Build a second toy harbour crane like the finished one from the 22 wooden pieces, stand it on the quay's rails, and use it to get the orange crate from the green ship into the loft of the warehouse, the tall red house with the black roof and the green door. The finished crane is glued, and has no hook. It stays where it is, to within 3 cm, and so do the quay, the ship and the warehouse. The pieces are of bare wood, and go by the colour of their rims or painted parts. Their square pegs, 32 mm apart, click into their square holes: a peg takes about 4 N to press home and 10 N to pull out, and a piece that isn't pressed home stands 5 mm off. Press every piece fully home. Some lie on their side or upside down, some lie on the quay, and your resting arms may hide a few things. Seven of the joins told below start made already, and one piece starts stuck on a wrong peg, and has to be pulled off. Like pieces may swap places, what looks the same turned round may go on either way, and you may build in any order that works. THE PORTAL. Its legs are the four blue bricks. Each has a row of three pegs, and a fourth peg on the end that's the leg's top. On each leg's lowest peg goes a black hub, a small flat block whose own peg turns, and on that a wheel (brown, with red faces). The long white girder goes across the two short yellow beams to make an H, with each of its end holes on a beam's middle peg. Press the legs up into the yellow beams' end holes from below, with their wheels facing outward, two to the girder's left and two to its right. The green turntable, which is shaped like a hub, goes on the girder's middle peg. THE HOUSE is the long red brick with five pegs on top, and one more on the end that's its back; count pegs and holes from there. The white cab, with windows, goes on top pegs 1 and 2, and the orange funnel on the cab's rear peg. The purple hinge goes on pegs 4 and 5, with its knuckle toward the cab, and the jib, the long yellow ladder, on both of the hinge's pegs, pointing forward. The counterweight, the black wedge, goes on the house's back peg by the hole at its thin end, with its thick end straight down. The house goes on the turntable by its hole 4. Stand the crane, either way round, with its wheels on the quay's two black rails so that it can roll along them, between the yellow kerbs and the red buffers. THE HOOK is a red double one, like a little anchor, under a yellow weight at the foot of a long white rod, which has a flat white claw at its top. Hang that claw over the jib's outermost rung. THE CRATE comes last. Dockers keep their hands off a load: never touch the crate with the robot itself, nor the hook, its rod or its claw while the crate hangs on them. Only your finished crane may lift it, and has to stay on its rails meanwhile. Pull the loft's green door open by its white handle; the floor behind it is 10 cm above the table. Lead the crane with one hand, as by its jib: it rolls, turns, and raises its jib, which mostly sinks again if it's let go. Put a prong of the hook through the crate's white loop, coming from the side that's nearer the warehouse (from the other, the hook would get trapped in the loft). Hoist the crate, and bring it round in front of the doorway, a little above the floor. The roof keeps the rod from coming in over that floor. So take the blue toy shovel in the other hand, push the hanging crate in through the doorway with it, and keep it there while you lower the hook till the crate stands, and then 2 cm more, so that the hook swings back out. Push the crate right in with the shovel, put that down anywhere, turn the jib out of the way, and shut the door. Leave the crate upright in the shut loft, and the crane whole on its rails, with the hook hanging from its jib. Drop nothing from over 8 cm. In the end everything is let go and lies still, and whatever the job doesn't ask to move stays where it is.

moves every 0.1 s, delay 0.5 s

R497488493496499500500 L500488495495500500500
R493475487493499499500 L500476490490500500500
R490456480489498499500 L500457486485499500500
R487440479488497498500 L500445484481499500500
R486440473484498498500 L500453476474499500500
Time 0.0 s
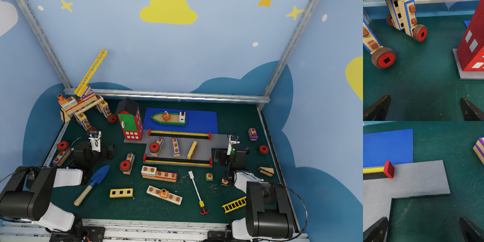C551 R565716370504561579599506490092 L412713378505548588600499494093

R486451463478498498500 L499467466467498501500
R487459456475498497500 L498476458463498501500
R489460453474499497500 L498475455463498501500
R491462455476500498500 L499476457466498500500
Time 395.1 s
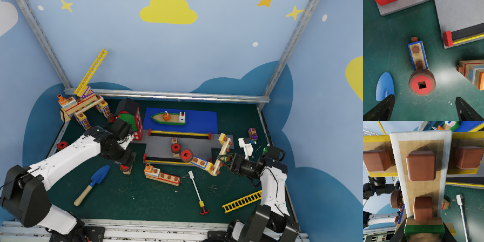C551 R545681341418530549541590513031 L445701350509598519595498470081

R497499496497500504490 L492510492495500504500
R498499496497500504490 L492510492495500505500
R498499497498500503490 L491510492495500505500
R498499497 L491510492495500505500
R499499498 L492510492495500504500
R499499498 L491510492495500505500
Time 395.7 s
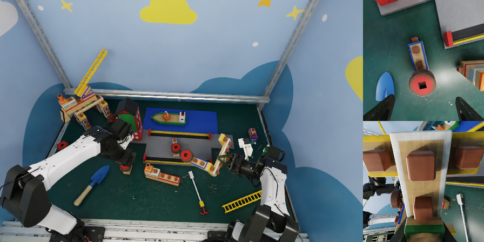C551 R545681341418530549540591513031 L445701350509598519595498470081

R499499498 L491510492495500505500
R499499498 L492510492495500504500
R499499498 L492510492495500504500
R499499498 L492510492495500505500
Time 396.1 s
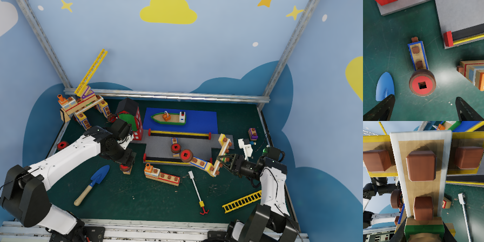C551 R544681341418529549539591512031 L445701350509598519595498470081

R499499498 L492510492495500505500
R499499498 L492510492495500504500
L492510492495500504500
L492510492495500504500
L492510492495500504500
L492510492495500504500
L492509492496500504500
L494506493497500504500
L496503495498500503500
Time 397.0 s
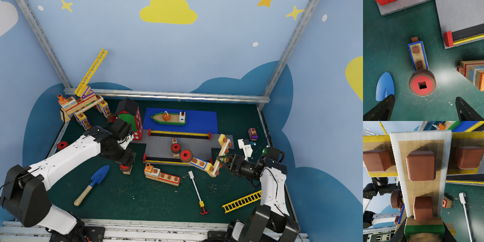C551 R544681340417528549538592512031 L445701350509598519595498470081

L497501497
L498501498
L498501498
L497509498
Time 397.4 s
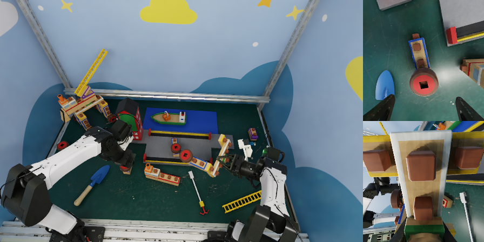C551 R544681340417528549538592511031 L444702350507598517596498471081

L497517499
L497516499
L499515503
L501512506502500500500
L501512506
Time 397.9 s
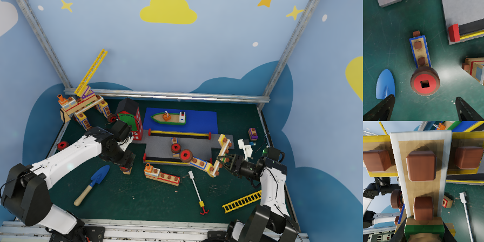C551 R544681340417528549538592511031 L443703349506599516596499471081

L500512504
L500510505
L500509505
L500507504
